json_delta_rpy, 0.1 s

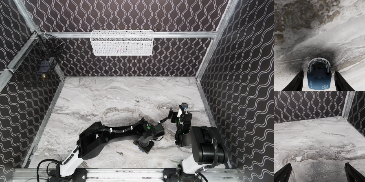R 366 -333 87, 95 -11 -31, -14 -99 -7, 94. L 156 -101 14, 0 2 -100, -60 -80 -1, 56. Camera -121 -66 892, 63 0 -78, 0 -100 0

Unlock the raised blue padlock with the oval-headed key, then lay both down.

{}
